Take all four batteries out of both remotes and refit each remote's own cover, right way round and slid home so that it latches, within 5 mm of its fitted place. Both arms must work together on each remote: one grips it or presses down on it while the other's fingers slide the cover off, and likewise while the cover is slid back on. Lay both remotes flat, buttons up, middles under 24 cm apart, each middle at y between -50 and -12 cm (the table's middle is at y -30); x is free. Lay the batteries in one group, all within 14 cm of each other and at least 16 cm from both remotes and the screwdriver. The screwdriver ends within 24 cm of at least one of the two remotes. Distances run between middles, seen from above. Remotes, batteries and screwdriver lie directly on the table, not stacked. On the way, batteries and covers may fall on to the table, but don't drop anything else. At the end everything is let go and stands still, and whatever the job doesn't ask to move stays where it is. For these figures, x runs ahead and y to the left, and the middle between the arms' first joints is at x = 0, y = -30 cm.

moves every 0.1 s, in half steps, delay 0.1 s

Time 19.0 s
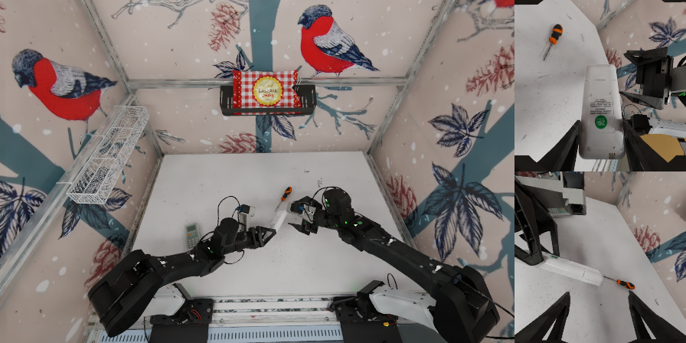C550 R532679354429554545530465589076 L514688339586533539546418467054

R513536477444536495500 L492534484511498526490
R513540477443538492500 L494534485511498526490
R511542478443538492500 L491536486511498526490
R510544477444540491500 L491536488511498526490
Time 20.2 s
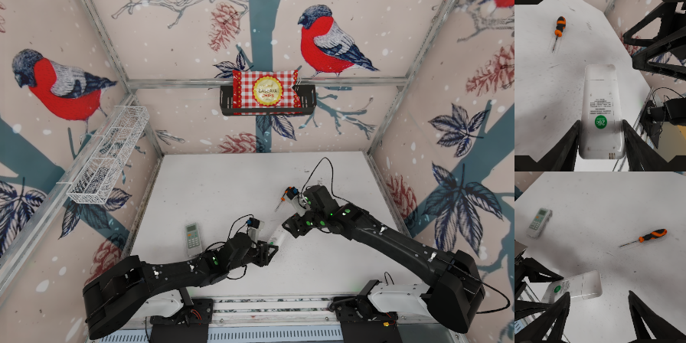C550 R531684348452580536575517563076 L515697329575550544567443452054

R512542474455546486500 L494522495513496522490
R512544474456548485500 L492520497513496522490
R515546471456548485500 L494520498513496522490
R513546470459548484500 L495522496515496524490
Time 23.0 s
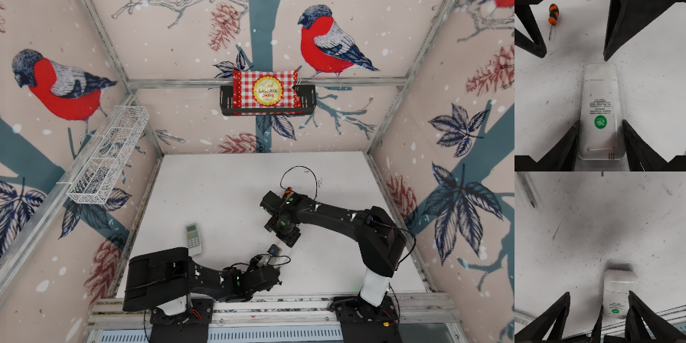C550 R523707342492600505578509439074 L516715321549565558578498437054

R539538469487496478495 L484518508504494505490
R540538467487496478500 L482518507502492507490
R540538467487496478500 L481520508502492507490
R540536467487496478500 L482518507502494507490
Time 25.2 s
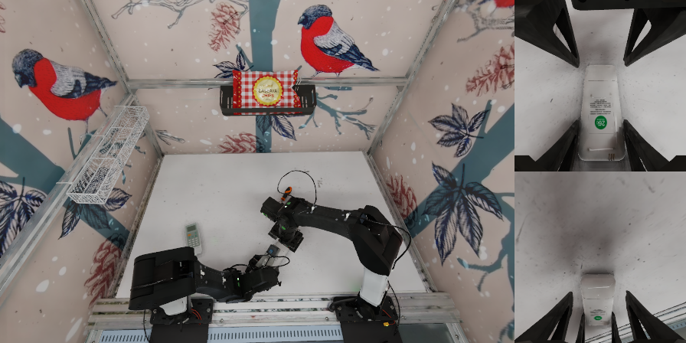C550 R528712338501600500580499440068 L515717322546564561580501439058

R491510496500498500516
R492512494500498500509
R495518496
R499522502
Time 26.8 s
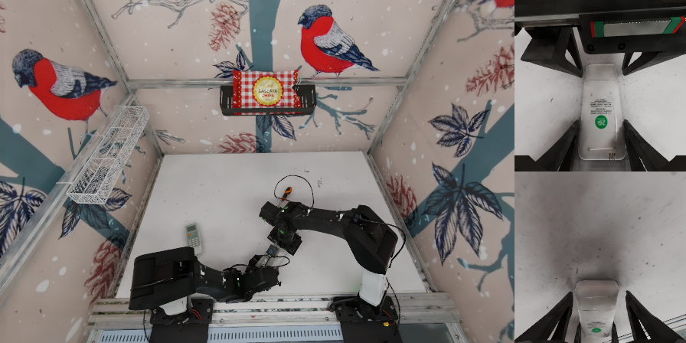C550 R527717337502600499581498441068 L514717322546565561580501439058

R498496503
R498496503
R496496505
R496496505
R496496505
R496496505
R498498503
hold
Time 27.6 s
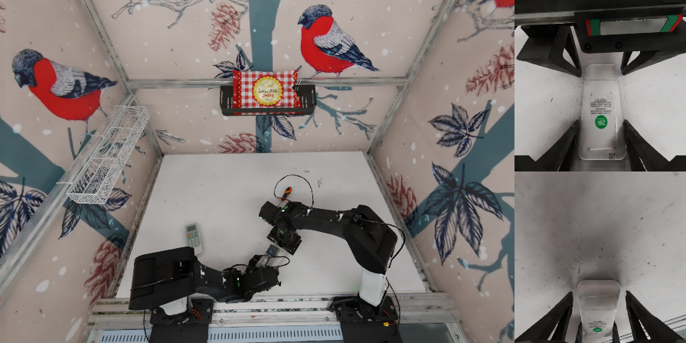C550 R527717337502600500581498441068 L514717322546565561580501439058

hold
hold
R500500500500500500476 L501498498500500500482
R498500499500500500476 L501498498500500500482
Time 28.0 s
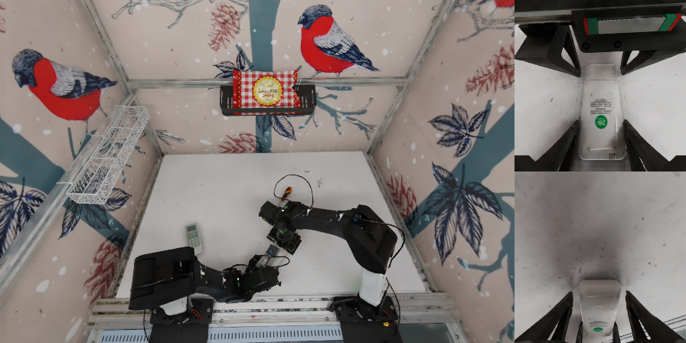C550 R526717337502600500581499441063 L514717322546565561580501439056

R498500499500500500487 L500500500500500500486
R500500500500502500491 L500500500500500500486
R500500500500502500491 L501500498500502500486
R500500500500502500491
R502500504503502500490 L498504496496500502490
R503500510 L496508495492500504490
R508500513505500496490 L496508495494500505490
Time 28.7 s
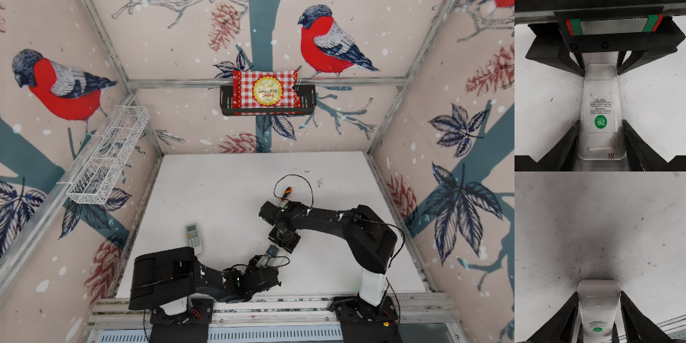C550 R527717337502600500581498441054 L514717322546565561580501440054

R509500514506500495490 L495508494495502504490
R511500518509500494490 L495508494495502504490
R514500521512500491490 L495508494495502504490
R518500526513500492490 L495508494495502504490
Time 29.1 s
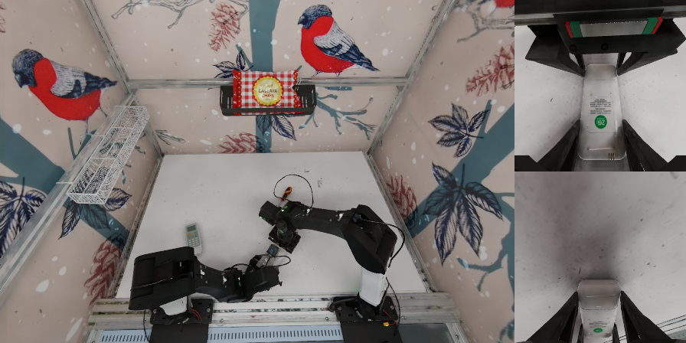C550 R527717337502600500581498441054 L515717322545565561580501440054

R521500531514500491490 L495508494495502504490
R523500535513500492490 L495508494
R527500541512502491490 L495508494
R532498547509502494490 L495508494
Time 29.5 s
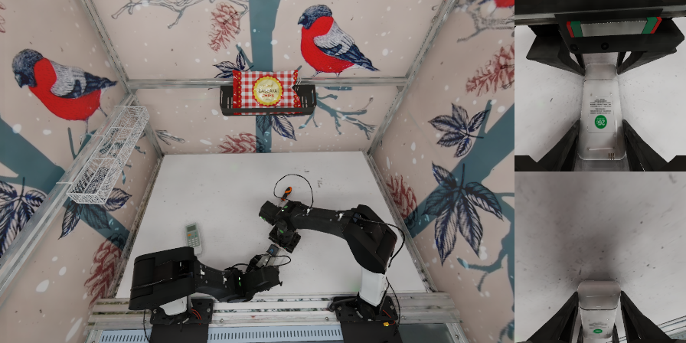C550 R527717338503600501581498442054 L515717322545565561580501440054

R532498544504500498490 L494508495
R527498541500498503490 L496504499500502500490
R523498535498496503490 L499500502504502498490
R515498524498496503490
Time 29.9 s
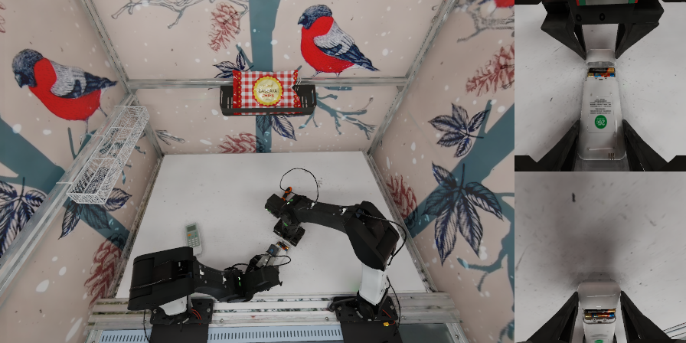C550 R533717345504600502580498440054 L515717322545566560580501440054

R511500516495496504490
R509502512495496504490
R509502512495496504490
R510502510495496504490
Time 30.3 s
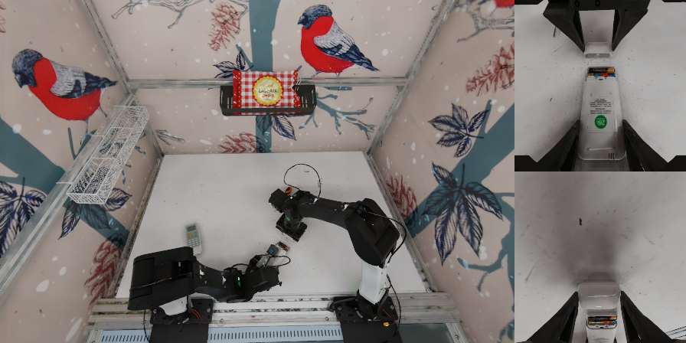C550 R535717349503600502580499440054 L515717321546565560580500439054

R508500509495496504490
R508502509
R508502509
R506502502
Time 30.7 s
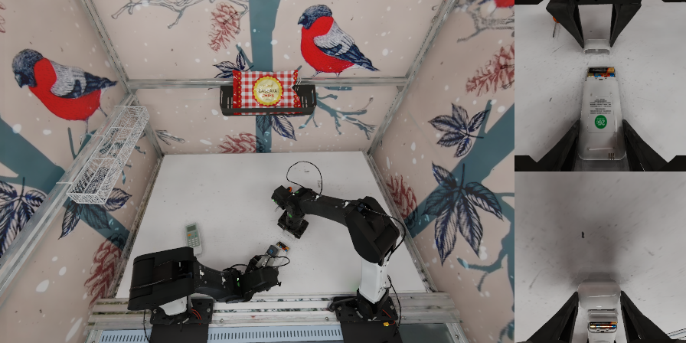C550 R536717352502600501580499440054 L515717321546565560579500439054

hold
hold
hold
hold
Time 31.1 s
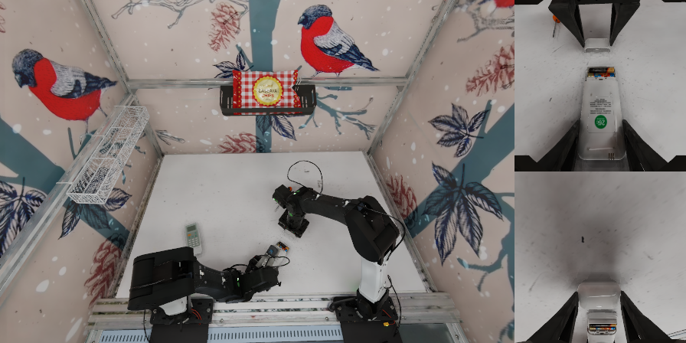C550 R537717352501600500581499441054 L515717321546565560579500439054

hold
hold
hold
hold
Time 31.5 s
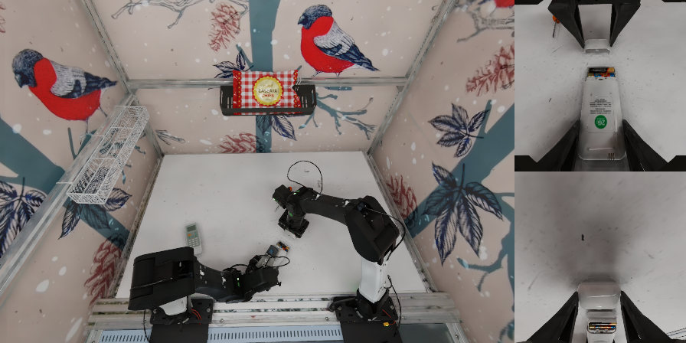C550 R536717352501600499581499441054 L515717321546565560579500439054

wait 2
R502502501
R502506501
R500510500
R500512500
R501512498
R501512498
R501510498500500500523
R501510498500500500523
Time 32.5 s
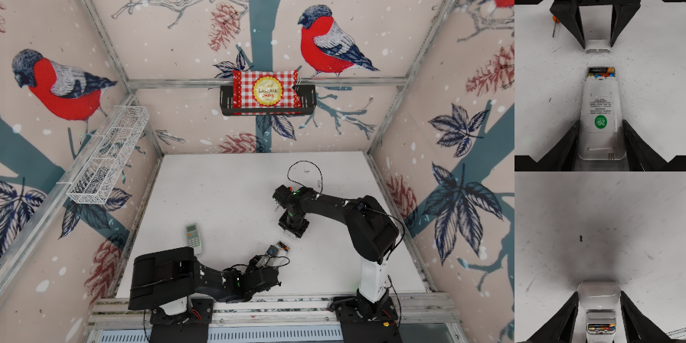C550 R537718352501600499581499441057 L515717321546565560579500439054

R501510498500500500516
R502510497
R502510497
R504508495
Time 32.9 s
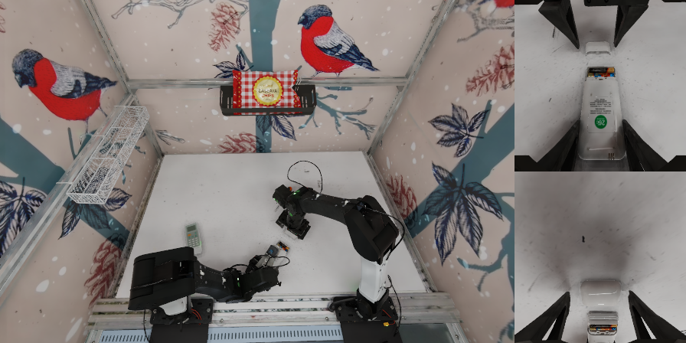C550 R536718352501600500581499441076 L515717321546565560579500439054

R502496494
R499482494
R489470482
R479460472
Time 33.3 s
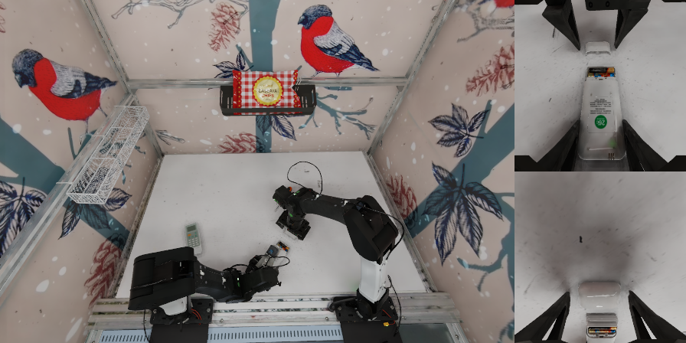C550 R537719352501600499581498441076 L515717321546565560579500439054

R470456457498502496500
R462454451496502492500
R465454461498504493500
R470462470496506489500
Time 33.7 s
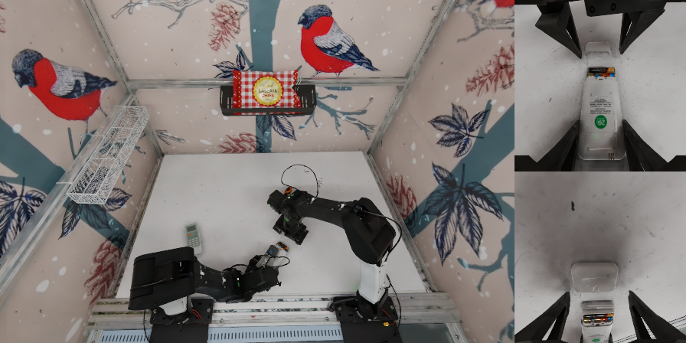C550 R533717345505600496582494443076 L515717321546565560579500439054

R482476471492506487500
R485484474492504484500
R491490476494504485500
R496492479497504490500
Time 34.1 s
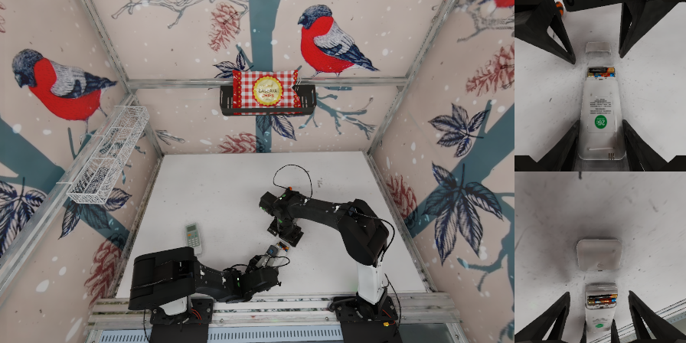C550 R529714341509599492581489443076 L515717321546565561579500439054

R495492484499504494500
R496492489
R499496492
R500502493
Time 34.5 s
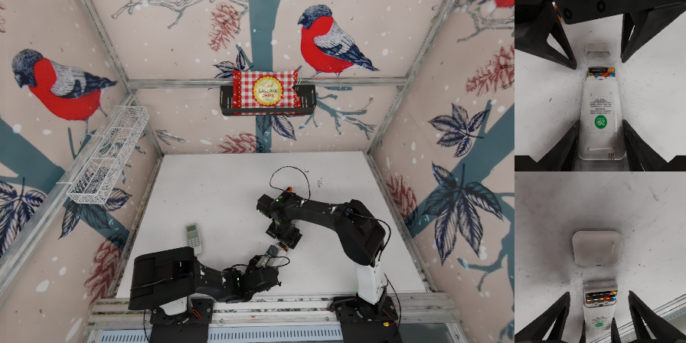C550 R528715340510599491581487442076 L515717322546565561579500439054

R500506493
R500510493
R500508493501502496494
R502504491501502496494
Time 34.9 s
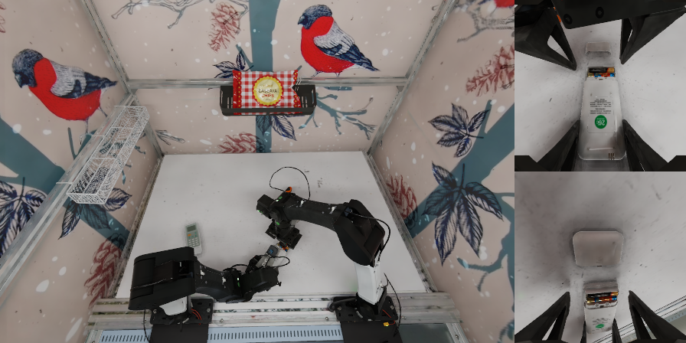C550 R528715340510599491580487442075 L515717322546565561579500439054

R500502493
R503500492
R503500492
R505500494
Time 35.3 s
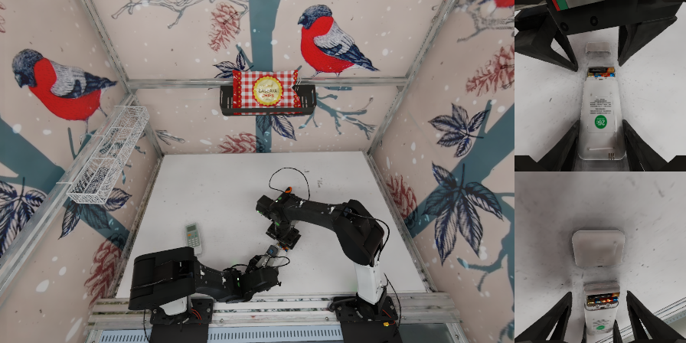C550 R527716339510599491580487442070 L515717322546565561579500439054

R505498496
R506498499
R506498499
R506498499
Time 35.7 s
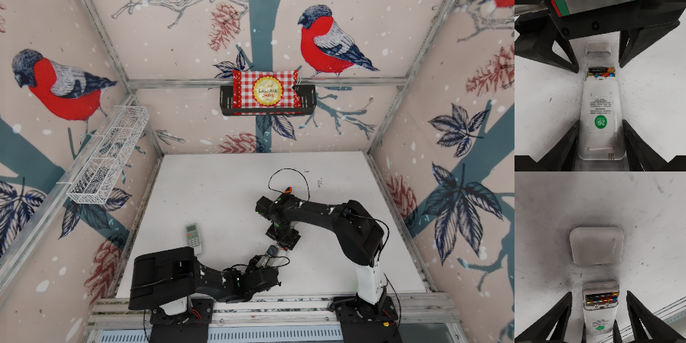C550 R527716339511599492580486441070 L515717322546565561579500439054

hold
hold
hold
R504500495
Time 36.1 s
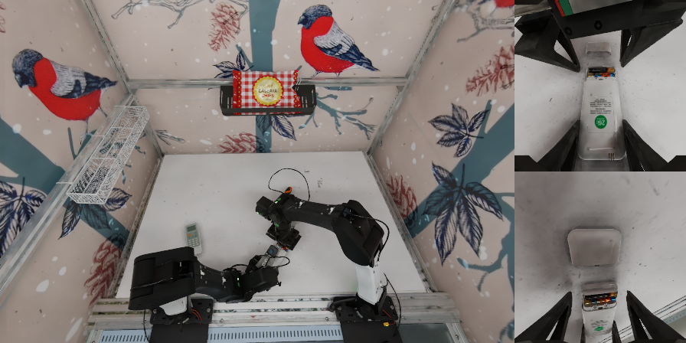C550 R528716339512599492580485441070 L515717322546565561579500439054

R504502491
R503500492
R497496500
R494492505
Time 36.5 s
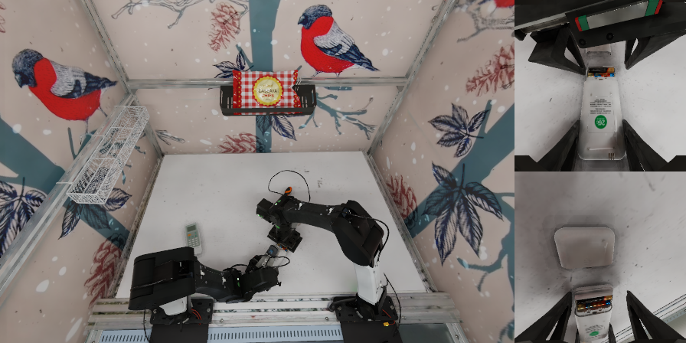C550 R529717337514599490579483442070 L515717322546565561579501439054

R494492505
R494492505
R494492505
R494492505
R494492505
R495492504
R495492504
R496494502
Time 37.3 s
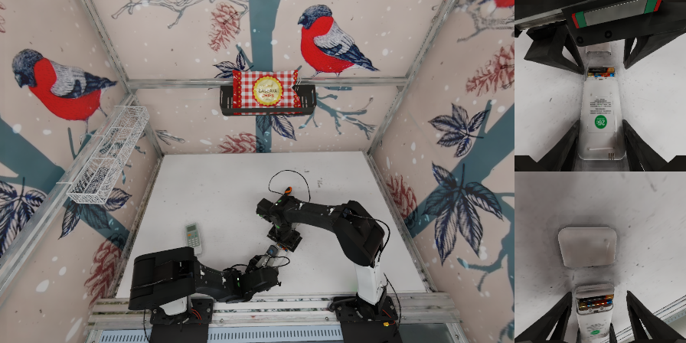C550 R529717338513599491580485442070 L515717322546565561579501439054

hold
R497500500500502500495
R499500502500502500495
R499500502500500500490
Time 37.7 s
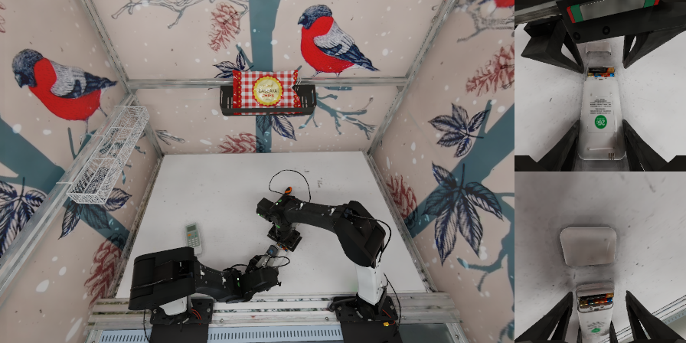C550 R529716338512599492579485441067 L515717322546565561579501439054

R500500500500500500490
R499500502500500500490
R501500498498500499491
R502498497498500499494
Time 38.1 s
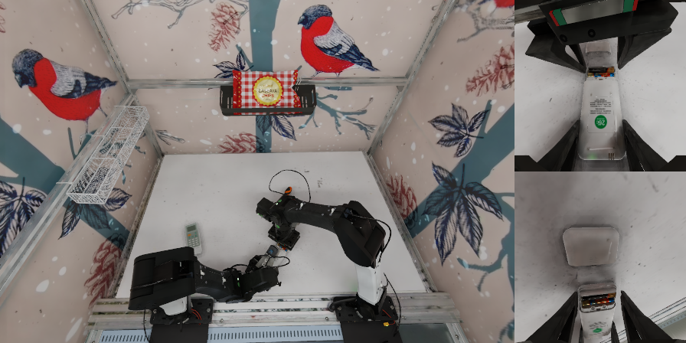C550 R528716338511599492579486441053 L515717321546565561579501439054

R504498495
R504498495
R504498495
R504498495
R504500495
R502504497500500500500
R502506497
R502508497500500503500
R502510497
R502510497
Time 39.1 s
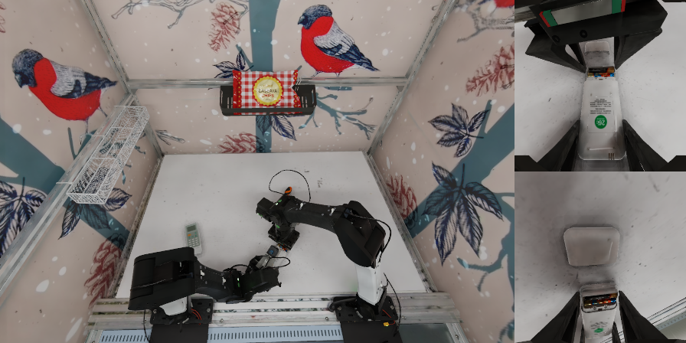C550 R528716338511599493579487441050 L515717321546565560579501439054

R502510497
R502508497
R502508497500500503495
R502508497499500502495
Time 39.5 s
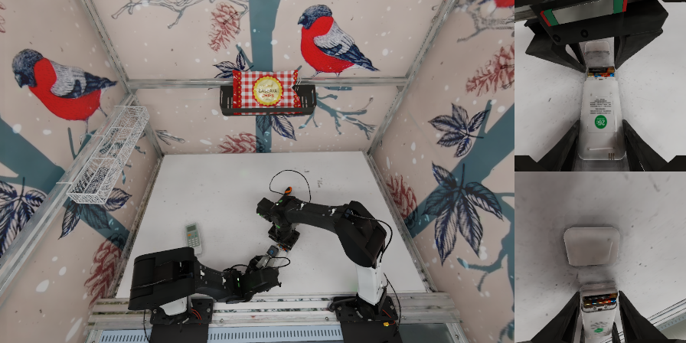C550 R528716338510599493580487441050 L515717321546565560579501438054

R502508497500500500495
R501508498498500499505
R501508498
R501508498
R501508498495500496500
R500506497494500495500
R498504499493500492500
R498504499492500491500
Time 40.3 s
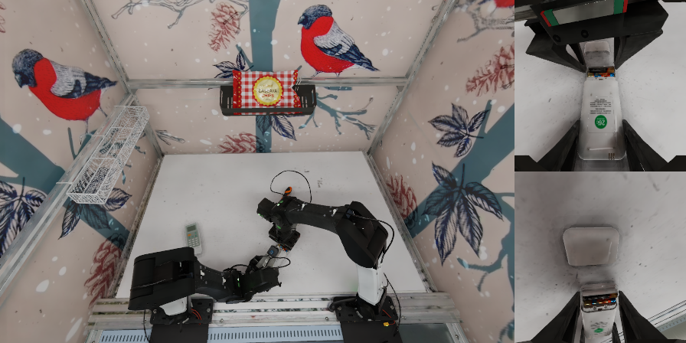C550 R528716338510599493579488440049 L515717321546565560579501438054

R498504499492500491500
R498502499491500488500
R498502499490500487500
R498502499490500487500
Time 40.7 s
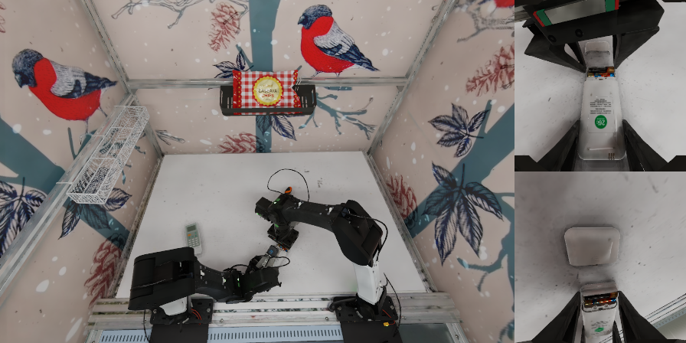C550 R528716338514599490579483441048 L515717321547565560579500439054

R498502499490500487500
R501502498489500484500
R501502498488500483500
R497500500488502483500
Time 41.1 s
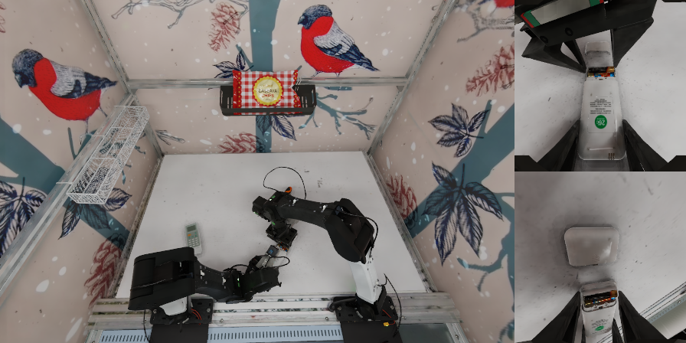C550 R528716338520597485578475443049 L515717321547565560579499439054

R496498502486502482500
R496498502491500486500
R496500502496500492500
R496502502
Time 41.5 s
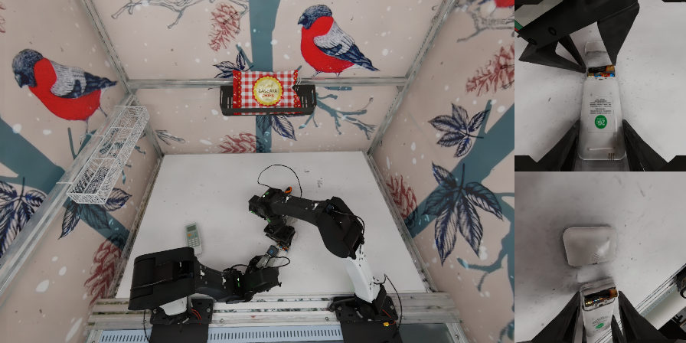C550 R528715338527594479575466444049 L515717321546565560579500439054

R496502502
R496502502
R496502502
R496502502
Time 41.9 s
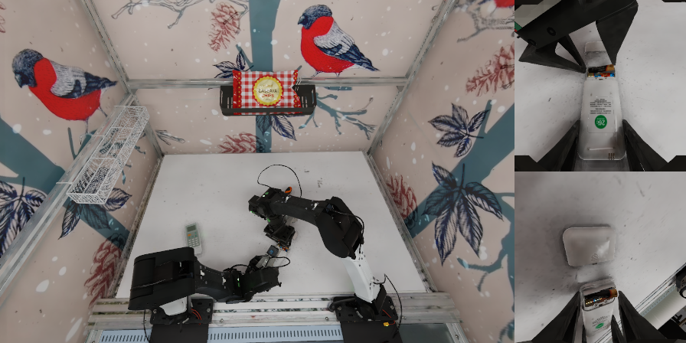C550 R528715338527594479575466444049 L515717321546565560579500439054

R496502502
R496502502
R496502502
R496502502
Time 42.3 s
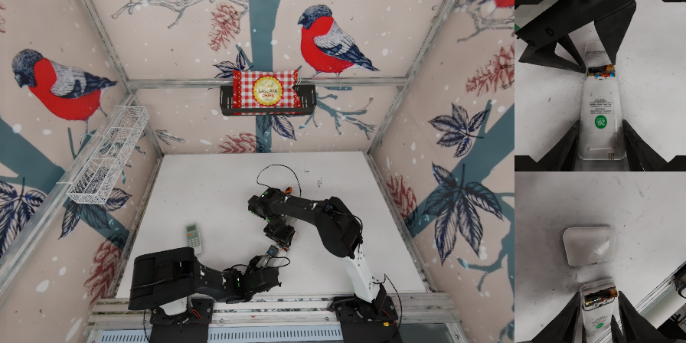C550 R528715338528594479575465444049 L515717321546565560579500439054

R496502502
R496502502
R496500502500500500514
R496498502500500500510
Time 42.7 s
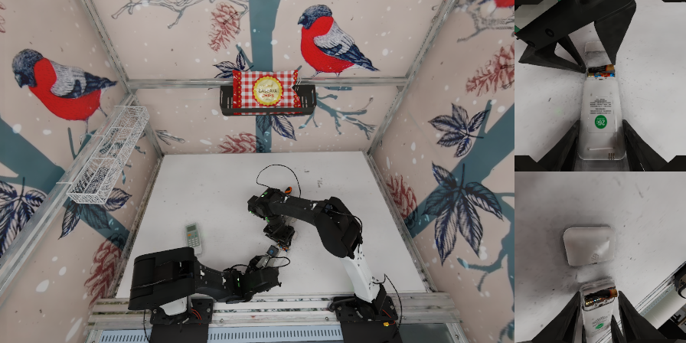C550 R528715338529593479575464444051 L515717321546565560579501439054

R496488502500502503515
R499470504500502503508
R500460503498506516506
R500452503494510531500
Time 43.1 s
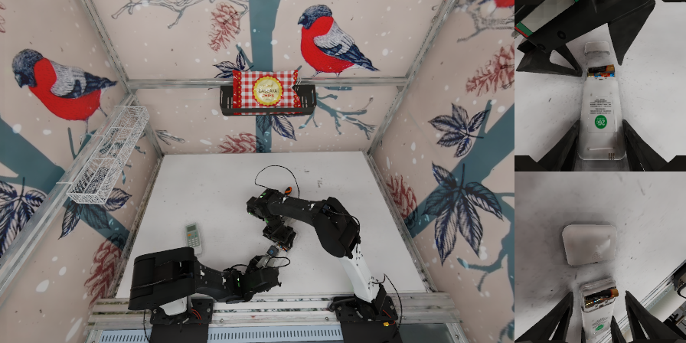C550 R527716338530593478575463445067 L515717321546565560579501438054

R516452495491512541491
R527452491492512547490
R519456494496508542494
R510464493493458540465
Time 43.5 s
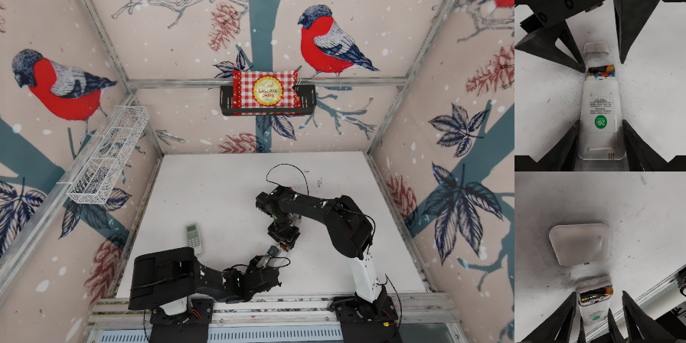C550 R530713337514595473576472442059 L515717321547565560578501438054

R502472497493412542466
R497476500494378548482
R500474500494360551500
R502472501495352554500
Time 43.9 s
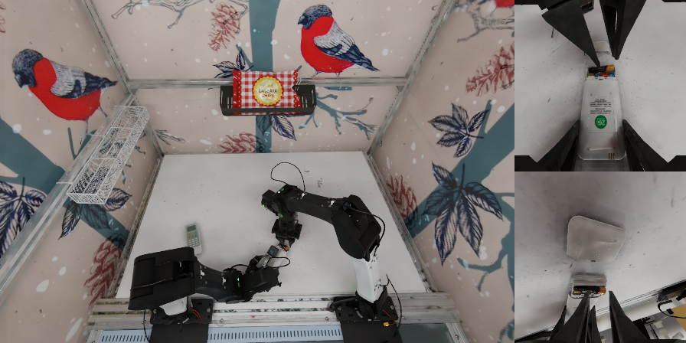C550 R531713337509595471596484476025 L515717321547565560579501438054

R502472501493348555500
R502474501493346555500
R502472501493344555500
R501482498495386544500
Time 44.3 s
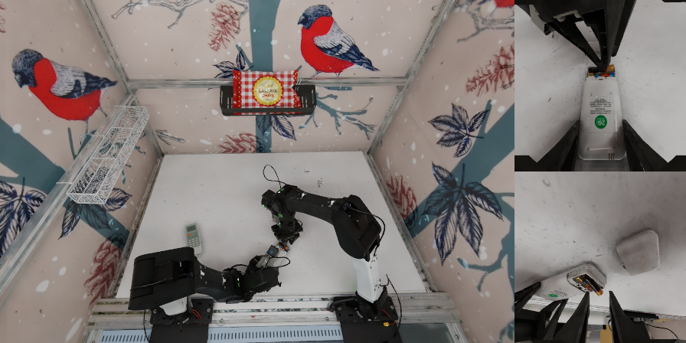C550 R531713337509595472589506546025 L515717321546565560579501439054

R502490497499430532500
R502492497499464522500
R501492496501482516500
R497490500502492514500
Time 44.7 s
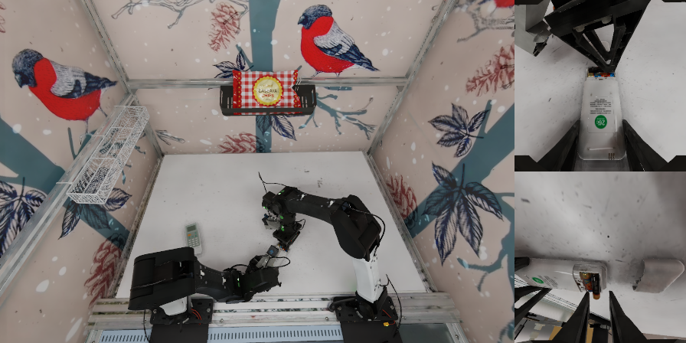C550 R532715336509595471565516574025 L515717321546565560579501439054

R498492496500496513500
R498492496502498511500
R499496494502498511500
R499496494502498511500
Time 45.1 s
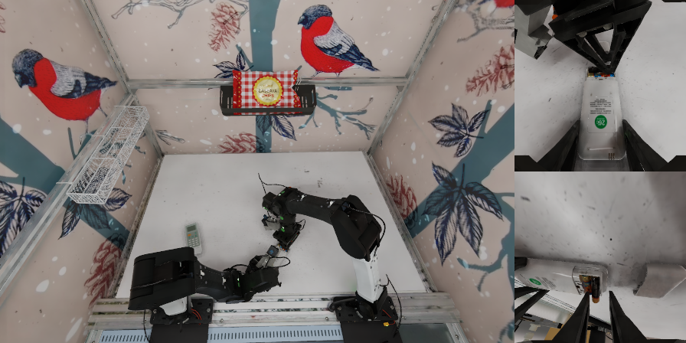C550 R532716336508596472563517576025 L515717321546565560579501439054

R499496494500498510500
R499496494498498509500
R499496494498498509500
R499496494498498509500
R499496494498500509500
